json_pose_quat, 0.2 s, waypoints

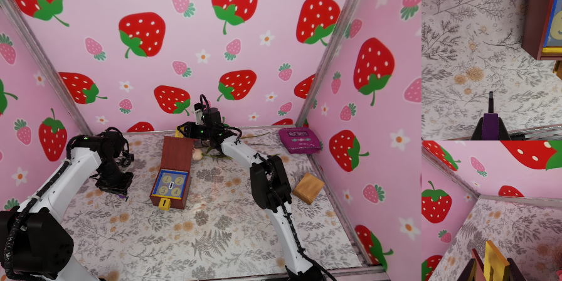R 578 55 193, 54 78 -30, 49 -59 -65, 32. L 303 263 160, -2 -1 -100, -22 -98 1, 12. Camera -75 -23 810, 68 -5 -73, -7 -100 0
{"right": {"position": [0.578, 0.055, 0.193], "rotation": [0.446, -0.802, -0.087, -0.387], "gripper": 0.032}, "left": {"position": [0.303, 0.263, 0.160], "rotation": [0.004, 0.994, -0.110, -0.008], "gripper": 0.012}}

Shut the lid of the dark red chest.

{"right": {"position": [0.517, 0.076, 0.237], "rotation": [0.351, -0.774, -0.253, -0.463]}, "left": {"gripper": 0.000}}
